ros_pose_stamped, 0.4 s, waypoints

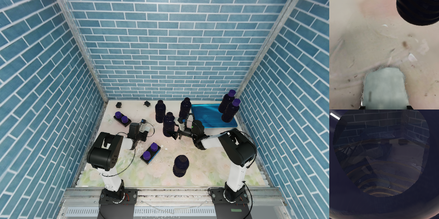R 368 17 132, 39 91 -14, 92 -40 -1, 74. L 401 197 19, 70 -30 -65, -38 -93 1, 39. Camera -115 70 882, 65 -2 -76, -1 -100 2
right_pose: {position: {x: 0.3681, y: 0.0165, z: 0.1322}, orientation: {x: -0.632, y: -0.411, z: -0.547, w: 0.363}}
right_gripper: {position: 0.0739}
left_pose: {position: {x: 0.4010, y: 0.1966, z: 0.0190}, orientation: {x: 0.891, y: -0.173, z: 0.411, w: 0.086}}
left_gripper: {position: 0.0386}

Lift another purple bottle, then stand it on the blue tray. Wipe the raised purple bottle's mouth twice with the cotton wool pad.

right_pose: {position: {x: 0.3682, y: 0.0164, z: 0.1322}, orientation: {x: -0.633, y: -0.411, z: -0.547, w: 0.363}}
right_gripper: {position: 0.0340}
left_pose: {position: {x: 0.4040, y: 0.1969, z: 0.0246}, orientation: {x: 0.884, y: -0.174, z: 0.425, w: 0.087}}
left_gripper: {position: 0.0676}
